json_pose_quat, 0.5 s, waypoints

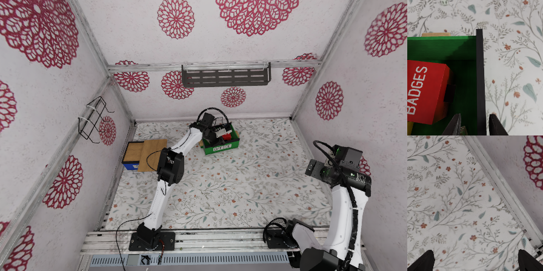R 206 -425 229, 49 -29 -82, -51 -86 0, 83. L 493 -47 87, 17 -66 -73, -97 -23 -2, 31. Camera -115 52 888, 64 1 -77, -2 -100 -3
{"right": {"position": [0.206, -0.425, 0.229], "rotation": [0.078, 0.920, -0.253, 0.290], "gripper": 0.083}, "left": {"position": [0.493, -0.047, 0.087], "rotation": [0.219, 0.726, -0.582, 0.292], "gripper": 0.031}}

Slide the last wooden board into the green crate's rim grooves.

{"right": {"rotation": [0.078, 0.920, -0.252, 0.291], "gripper": 0.082}, "left": {"position": [0.477, -0.006, 0.140], "rotation": [0.221, 0.732, -0.580, 0.280], "gripper": 0.032}}
